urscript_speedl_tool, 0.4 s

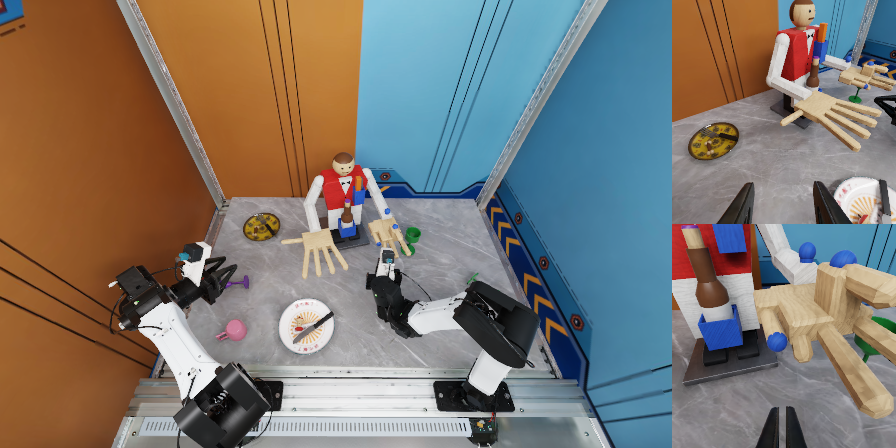R 137 755 477, 2 20 98, 100 3 -2, 6. L -280 598 371, 55 25 80, 82 0 -57, 41. Camera 885, -1 77 64, 100 1 0

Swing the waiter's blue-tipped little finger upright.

speedl(in_tool([0.000, -0.001, 0.001, 0.00, 0.00, 0.00]), a=5) # right
rq_move(241) # right
speedl(in_tool([0.000, 0.000, 0.000, 0.00, 0.00, 0.00]), a=5) # left
rq_move(144) # left
